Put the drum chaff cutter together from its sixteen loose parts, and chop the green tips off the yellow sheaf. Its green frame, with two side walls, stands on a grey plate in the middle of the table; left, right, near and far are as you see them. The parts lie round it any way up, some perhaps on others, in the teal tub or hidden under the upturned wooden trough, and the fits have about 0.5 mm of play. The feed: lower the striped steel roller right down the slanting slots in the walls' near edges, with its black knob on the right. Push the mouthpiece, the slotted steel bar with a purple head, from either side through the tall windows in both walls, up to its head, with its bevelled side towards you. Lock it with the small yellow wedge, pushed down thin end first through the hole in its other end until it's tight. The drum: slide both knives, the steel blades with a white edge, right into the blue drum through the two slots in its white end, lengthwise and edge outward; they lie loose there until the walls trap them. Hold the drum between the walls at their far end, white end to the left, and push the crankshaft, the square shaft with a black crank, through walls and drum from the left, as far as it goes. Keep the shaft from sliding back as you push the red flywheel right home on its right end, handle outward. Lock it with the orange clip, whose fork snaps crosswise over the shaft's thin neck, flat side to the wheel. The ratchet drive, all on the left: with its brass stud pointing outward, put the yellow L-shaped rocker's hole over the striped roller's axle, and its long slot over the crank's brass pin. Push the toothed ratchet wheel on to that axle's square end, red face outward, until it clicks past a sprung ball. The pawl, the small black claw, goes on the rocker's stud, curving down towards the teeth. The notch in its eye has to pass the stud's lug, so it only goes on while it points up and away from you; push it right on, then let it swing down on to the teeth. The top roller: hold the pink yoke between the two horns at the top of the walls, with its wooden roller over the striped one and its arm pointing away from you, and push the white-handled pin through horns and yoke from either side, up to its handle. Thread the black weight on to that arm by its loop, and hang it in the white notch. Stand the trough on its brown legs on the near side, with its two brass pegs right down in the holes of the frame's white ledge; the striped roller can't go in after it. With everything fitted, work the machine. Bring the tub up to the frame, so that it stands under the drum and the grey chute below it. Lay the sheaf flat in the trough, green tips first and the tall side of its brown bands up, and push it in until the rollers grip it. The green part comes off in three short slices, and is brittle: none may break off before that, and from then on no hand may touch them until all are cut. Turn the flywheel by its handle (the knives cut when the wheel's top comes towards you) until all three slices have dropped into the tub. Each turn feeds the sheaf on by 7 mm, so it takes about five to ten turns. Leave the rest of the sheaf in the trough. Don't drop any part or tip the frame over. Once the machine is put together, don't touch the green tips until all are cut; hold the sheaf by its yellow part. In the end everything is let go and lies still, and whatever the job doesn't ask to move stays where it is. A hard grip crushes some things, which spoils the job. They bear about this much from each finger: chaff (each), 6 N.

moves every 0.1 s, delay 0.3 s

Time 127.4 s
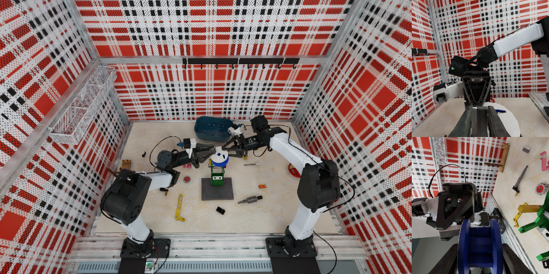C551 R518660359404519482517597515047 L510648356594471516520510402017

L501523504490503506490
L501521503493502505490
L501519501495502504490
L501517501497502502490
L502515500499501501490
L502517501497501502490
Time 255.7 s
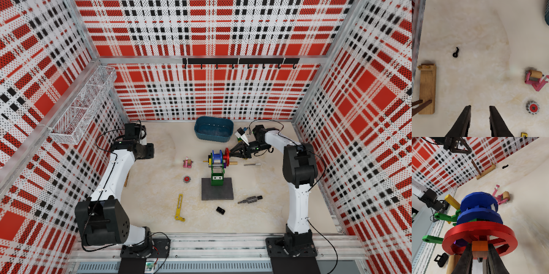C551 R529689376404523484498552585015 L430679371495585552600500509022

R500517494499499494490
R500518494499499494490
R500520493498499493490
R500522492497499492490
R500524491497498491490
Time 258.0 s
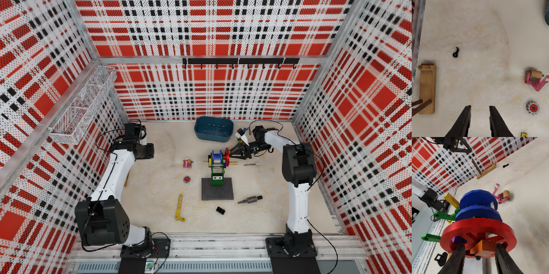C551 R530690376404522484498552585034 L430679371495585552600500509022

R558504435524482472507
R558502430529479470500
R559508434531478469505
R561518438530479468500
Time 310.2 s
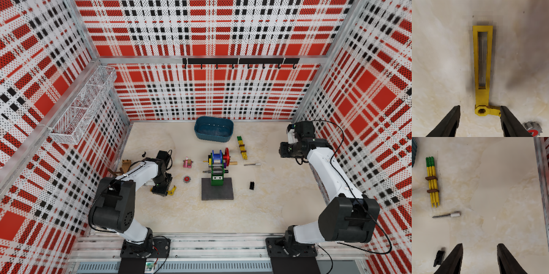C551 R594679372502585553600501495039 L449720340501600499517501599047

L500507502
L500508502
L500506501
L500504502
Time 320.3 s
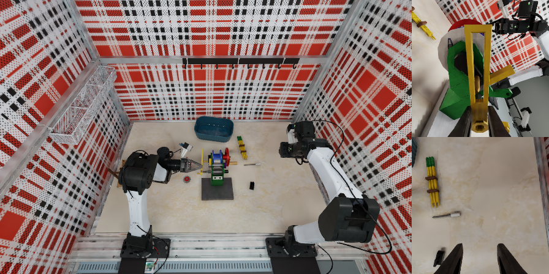C551 R594678372502585553600501495039 L495695362600502496499414449018

L499502500
hold
hold
hold
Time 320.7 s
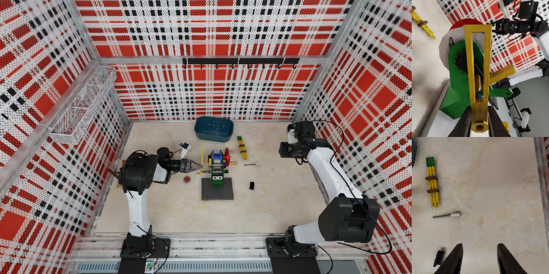C551 R594678372502585553600501495039 L495695362600502496500413450018

hold
L503502499
L506502499499501500490
L506502499
L507502499
L509501499
L509500499
L507499499
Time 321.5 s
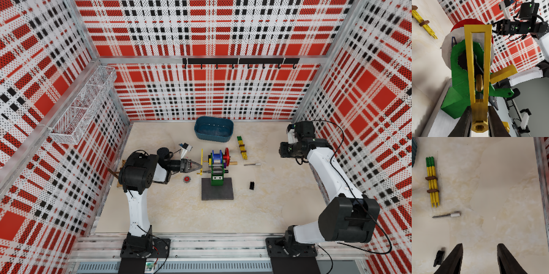C551 R594678372502585553600501495039 L495696362600502497500413451018

L505499499
L504499500
L504499500
L504499500
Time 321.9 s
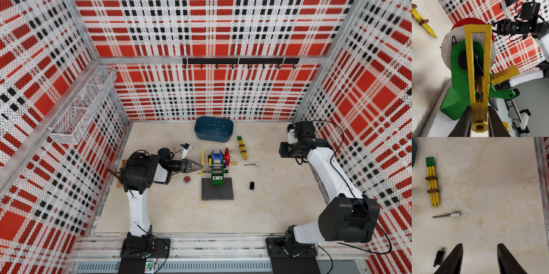C551 R594678372502585553600501495039 L496696362600502497500413451018

L504499500
L504499500
L502499501
hold
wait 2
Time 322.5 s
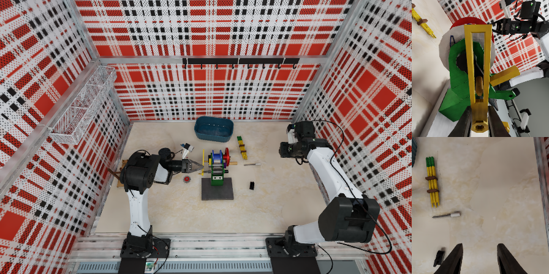C551 R594678372502585553600501495039 L497696362600502496500413451018

hold
L501500500
L503500500
L505500500
L508500500
L509499500
L509499501
L509500501
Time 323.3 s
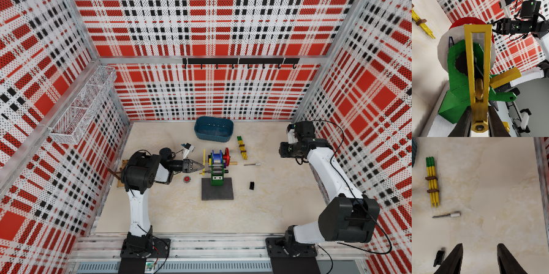C551 R594678372502585553600501495039 L499696362600502496499413451018

L509500501
L507500500
L506500500
L504500500
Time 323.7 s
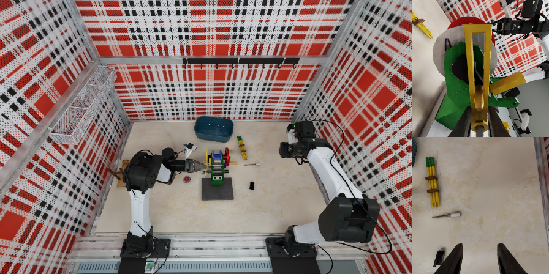C551 R594678372502585553600501495039 L502696362600502496499413451018

L504500499
L504500499
L504500499
L504500499
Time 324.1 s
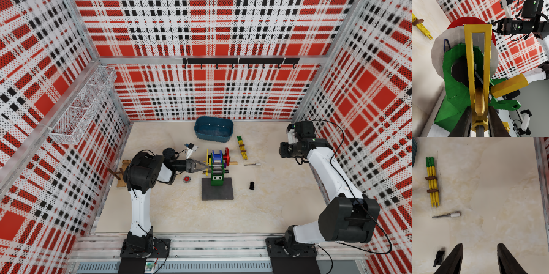C551 R594678372502585553600501495039 L502696362600502496499413451018

L504500499
L503500499
L500500500
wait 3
L500500500500500500520
L500500500500500500520
L500500500500500500516
L497501501
L496501501
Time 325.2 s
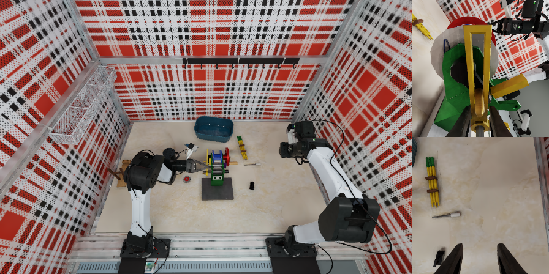C551 R594678372502585553600501495039 L503696362600502495499413450035

L496501501
L497501500
L497501500
L488501501
L480500502
L470501501494496502500
L466502497489494503500
L471501494479488507508
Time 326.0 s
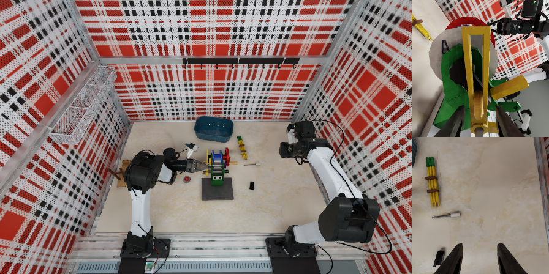C551 R594678372502585553600501495039 L501696363600502497500413450036

L478499494472484510508
L484501496466480514510
L484508497462478518506
L483516496458477522508
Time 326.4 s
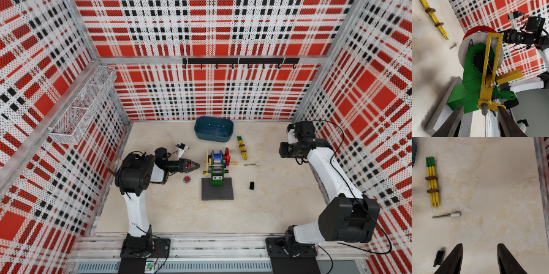C551 R594678372502585553600501495039 L491696364599507509510407465044

L482520494456478525505
L481518495458479529509
L480516493459481531506
L479516488459483534509
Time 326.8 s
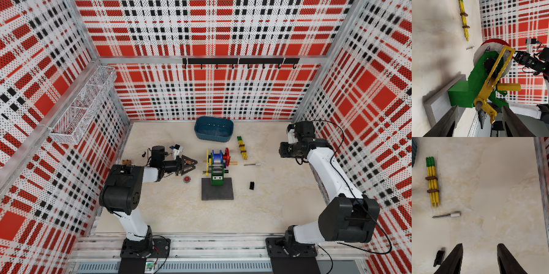C551 R594678372502585553600501495039 L486696365592530524530405503053

L479517482458485535506
L477518478458487538508
L475521476457488539505
L473523472457491542500
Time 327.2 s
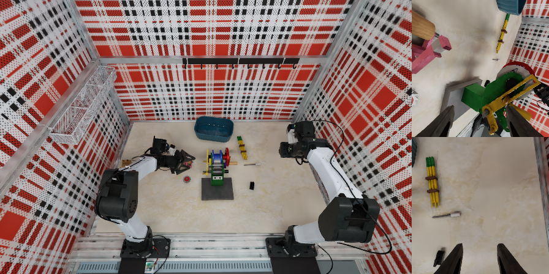C551 R594678372502585553600501495039 L481697369571567523555428542065

L471520469458493543500
L475525465464496538500
L479530462470498532500
L484533461477499522500
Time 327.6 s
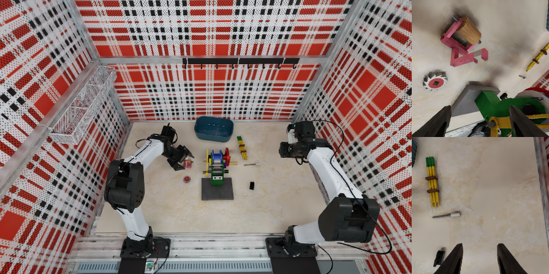C551 R594678372502585553600501495039 L477702370544590505568463563069

L490529468485499514500
L494516478491499508500
L496508482494499505500
L498502487495499503500
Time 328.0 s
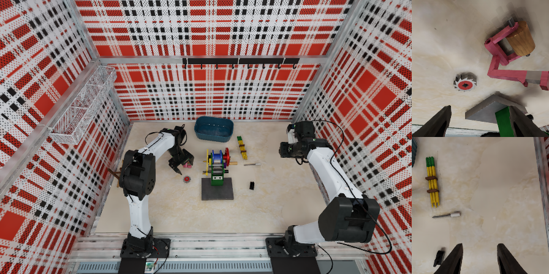C551 R594678372502585553600501495039 L474711365522596486573493568069

L498501487495500503500
L498501486495500503500
L498501486495500503500
L498501486495500502500
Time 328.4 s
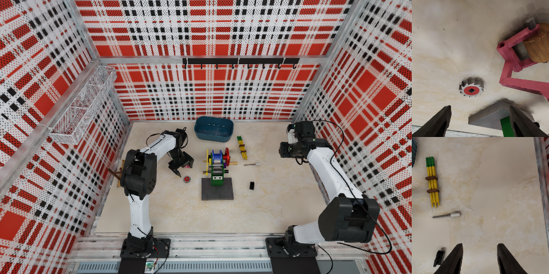C551 R594678372502585553600501495039 L473713364521597485572495569069

L498499489495500502500
L499498493497500501500
L499498496
L500498499
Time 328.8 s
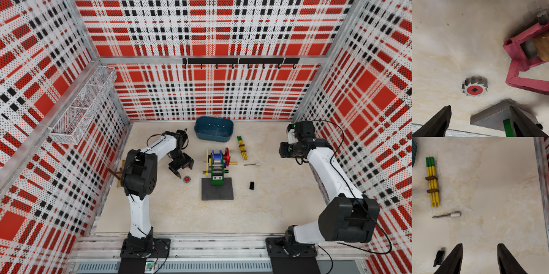C551 R594678372502585553600501495039 L473714361519597482572499569069

hold
L501498501
L501499501
L500499501
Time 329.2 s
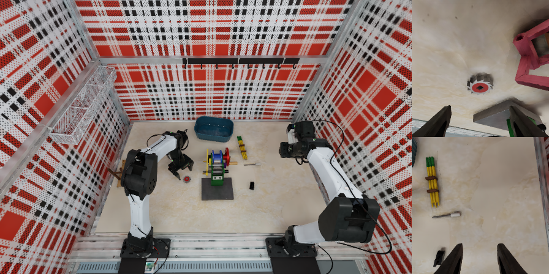C551 R594678372502585553600501495039 L473714360518596480572501569069

L500499502
L501499501
L501499501
L501499501
L500499501
hold
L500499501
L500499501
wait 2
L502507500
L504513498
L504516497
L505515498
L505514501
L504513502
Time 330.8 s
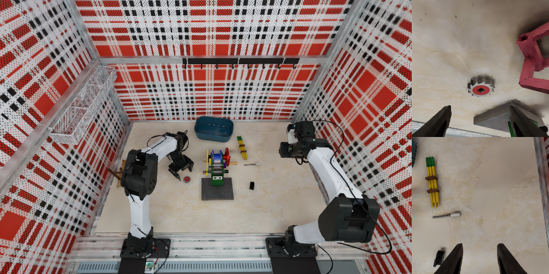C551 R594678372502585553600501495039 L473716359518596480573501569069

L504513501
L503511500
L503512499
L502513498
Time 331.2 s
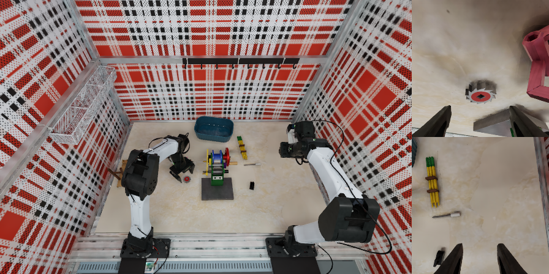C551 R594678372502585553600501495039 L474719359518597482573499568069

L502515498
L502513498
L502511499
L501510499
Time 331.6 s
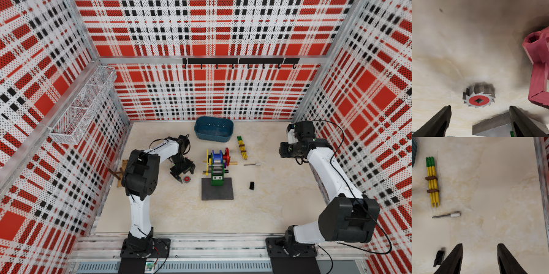C551 R594678372502585553600501495039 L474720359518597482573499569069

L500510498
L500510498
L500510497
L500509497
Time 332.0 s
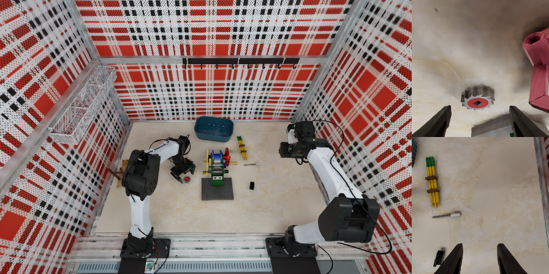C551 R594678372502585553600501495039 L475721359519597483573498568069

L500507497
L500504499
hold
hold
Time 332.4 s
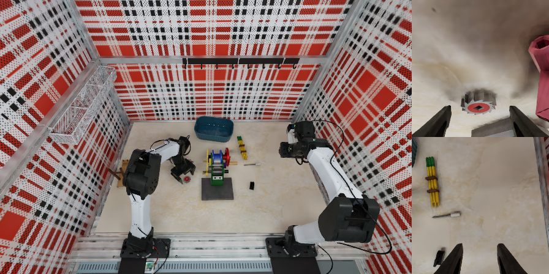C551 R594678372502585553600501495039 L475723358518597481572500569069

hold
L500501500500501500500
L500503500
L500503500
L500502500
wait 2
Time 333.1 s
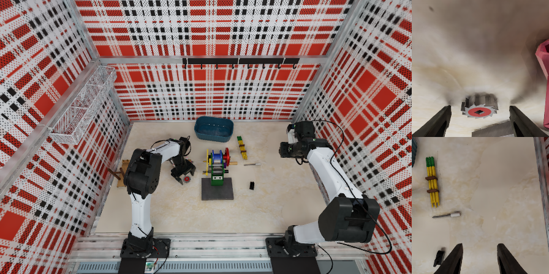C551 R594678372502585553600501495039 L475724358518597481572500569069

hold
L500500499500501499460
L500500500500501499460
L500500500500501500476
L500500500500501500489
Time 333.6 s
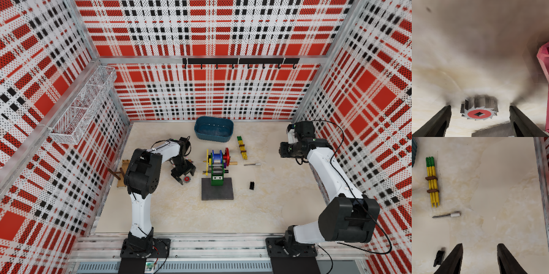C551 R594678372502585553600501495039 L475724358518597481573500569046

L500499500500500500489
L500500500500500500489
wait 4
L500491500
L500482500
L500470500503503499490
L501459502507506498490
L502460504516513496490
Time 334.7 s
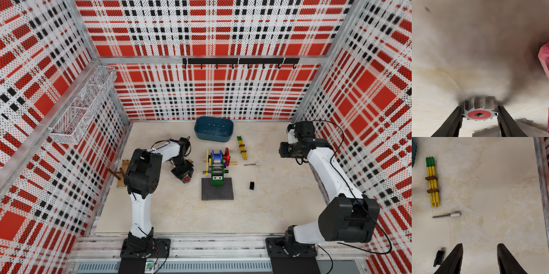C551 R594678372502585553600501495039 L474724358517596480573501568040

L504465505523520495490
L504474504528525494490
L504484505530527494490
L505486511532527493490
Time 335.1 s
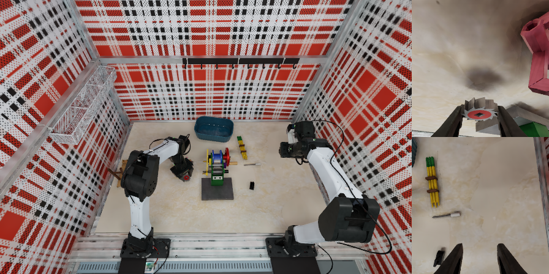C551 R594678372502585553600501495039 L475715357520597489581491558040

L506483517534528492490
L508480520536528492490
L508479521537528491490
L508478521537529491490
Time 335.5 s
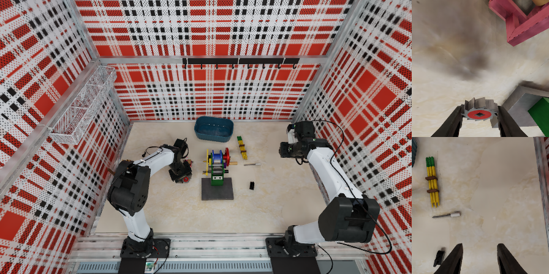C551 R594678372502585553600501495039 L475715353523597502591477535040

L510477521537529490490
L510475522537529490490
L510474521538529489490
L511472521538530489490
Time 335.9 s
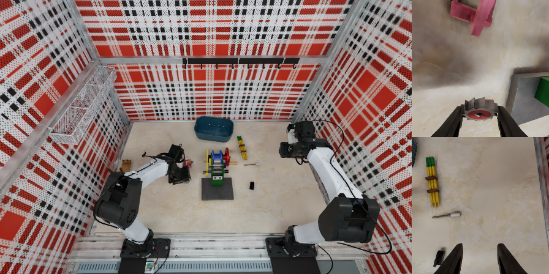C551 R594678372502585553600501495039 L475714353534591521594465497040

L512470520539530489490
L513469519540531489490
L513468517540531488490
L512467516540531488490
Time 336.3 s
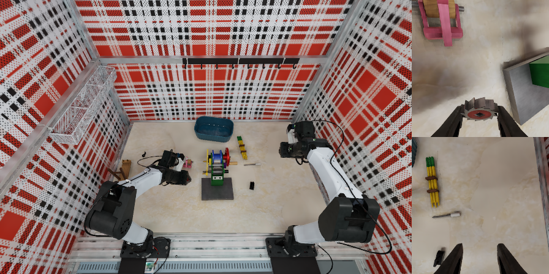C551 R594678372502585553600501495039 L476713354549581532586463464040

L512466515541532488490
L513466513541532488490
L513468510540532489490
L512471507539532489490
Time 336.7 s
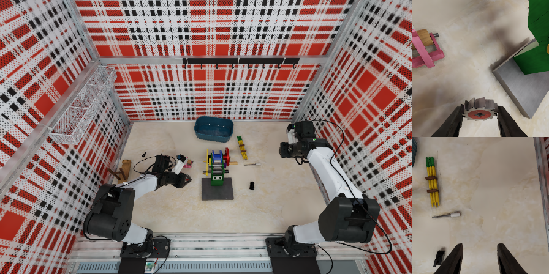C551 R594678372502585553600501495039 L477711355563568537571468437040

L511472505539533489490
L510473504539533489490
L509472503539533489490
L509468504541532488490
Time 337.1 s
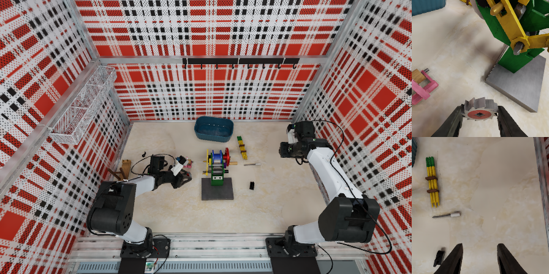C551 R594678372502585553600501495039 L479708356580550532544486411040

L508466505541532488490
L513471501535528489490
L518475498529525490490
L524480495520517491490
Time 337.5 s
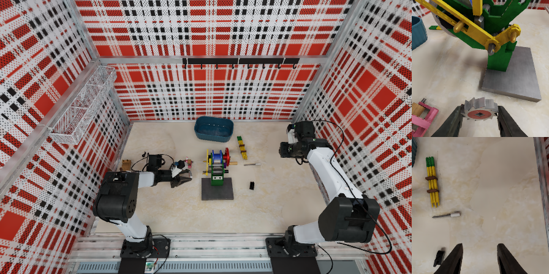C551 R594678372502585553600501495039 L482705357591536520517513402040

L529482496513511493490
L527483499509506494490
L522485502506503494490
L512487505504501495490
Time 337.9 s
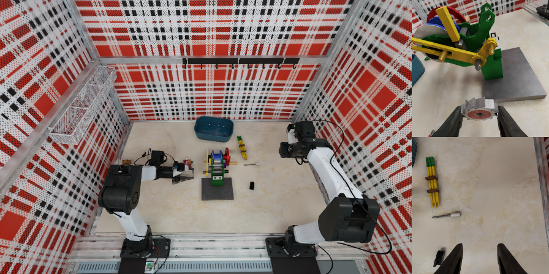C551 R594678372502585553600501495039 L487703356595530511502528404040

L506488506504500496490
L502491505503500497490
L501492504503500497490
L501493503502500498490
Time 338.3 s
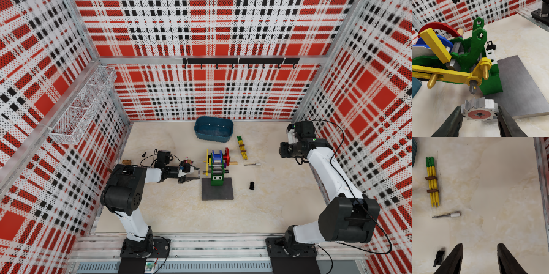C551 R594678372502585553600501495039 L492701356596527509501531405040

L501493502502500498490
L501493501
L501494501
L500495500
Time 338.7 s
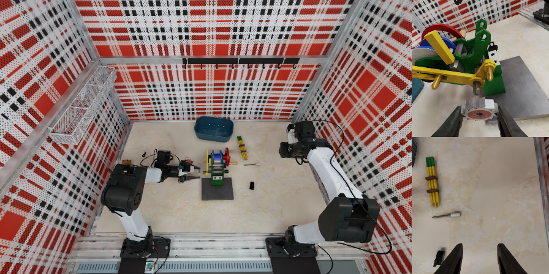C551 R594678372502585553600501495039 L492701356596526510501532405040

L500496499
L500496499
L500496499
L500497499
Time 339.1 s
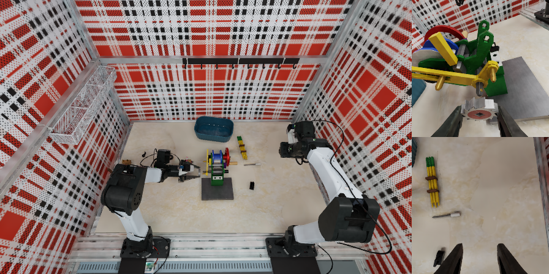C551 R594678372502585553600501495039 L492700357596526511502532405040

L500497499
L500497499
L500498500
hold
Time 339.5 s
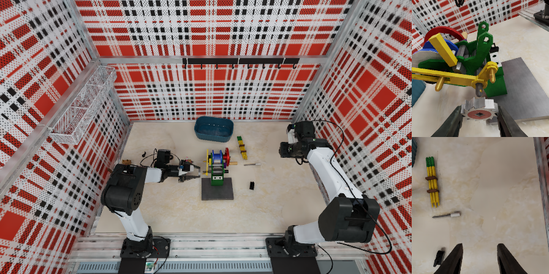C551 R594678372502585553600501495039 L492700357596525510501532405040

hold
hold
L502500500494500499490
L503499500489500498490
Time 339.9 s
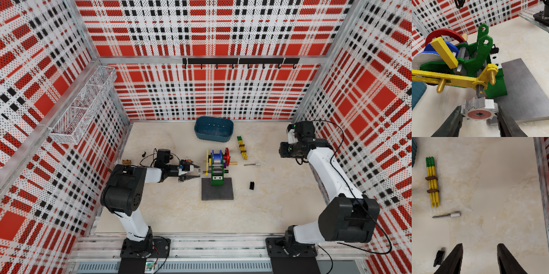C551 R594678372502585553600501495039 L493699357596525510501533406040

L503499500489500498490
L503500501492500499490
L503500502495500500490
L503500503497500500490
L502500503
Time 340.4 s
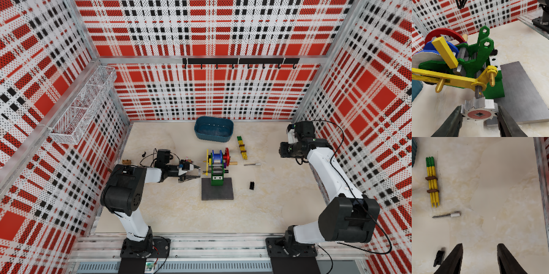C551 R594678372502585553600501495039 L493699356597524509502526403040

L502500504
L502501503
L501502502
L501504500
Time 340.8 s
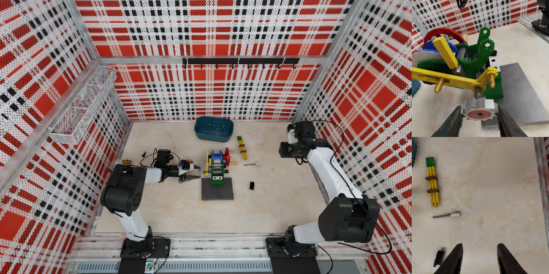C551 R594678372502585553600501495039 L493699356597524508502525403040

L500503500
hold
hold
hold
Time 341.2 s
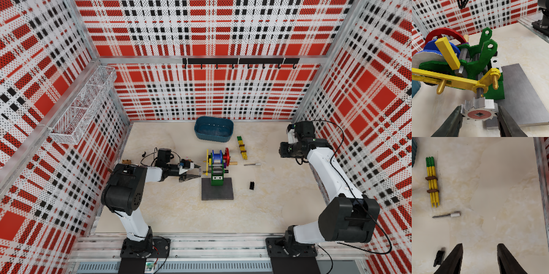C551 R594678372502585553600501495039 L493699357597524508502524403040

L502501500
L505501501
L505501501
L502501502
L500500503
L499500503
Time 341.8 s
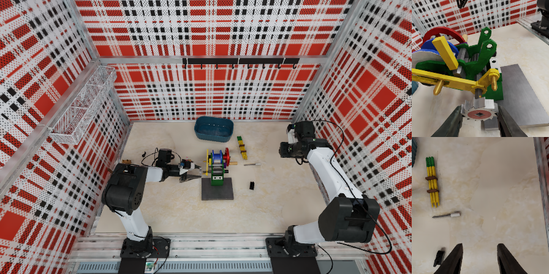C551 R594678372502585553600501495039 L495699356597524507501522402040

L499501503
L499501503
L499501502
L499501502
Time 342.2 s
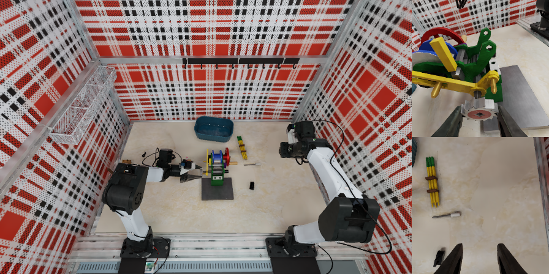C551 R594678372502585553600501495039 L495699356597524507501522403040

L499502501
L499502500
L499502500
L499502499
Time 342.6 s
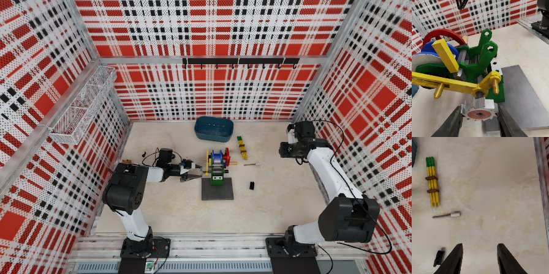C551 R594678372502585553600501495039 L495699357597524507502524403040

L499502499
L500501498
L500501498
L500501498
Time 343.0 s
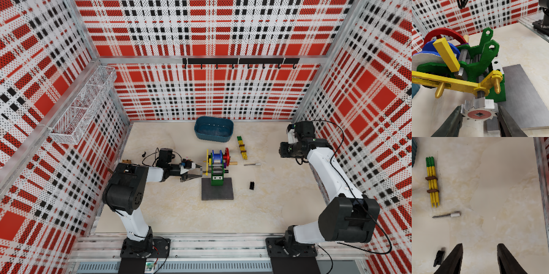C551 R594678372502585553600501495039 L495699357597524508502524403040

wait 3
L503499500
L506499500
L507499500
L506499500
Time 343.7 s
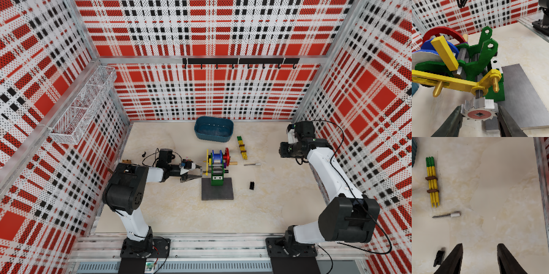C551 R594678372502585553600501495039 L495700357597524508502523403040

L504500501
L502500501
L502500500
L502500500
